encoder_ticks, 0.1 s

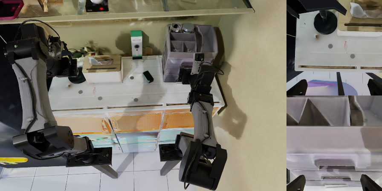R joints -18 53 33 0 -14 -4, 335 -280 170, 94 -4 -33, -5 -100 -2, 86. L joints 14 77 99 -85 7 10, 273 269 250, 45 -1 -90, 3 -100 3, 92. Camera -178 -23 779, 52 -3 -85, -6 -100 0
1842,2649,2429,2050,1885,1997,86,2202,2927,3173,1078,2129,2163,92

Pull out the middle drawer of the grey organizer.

1840,2689,2356,2107,1908,1978,74,2202,2927,3173,1078,2129,2163,92
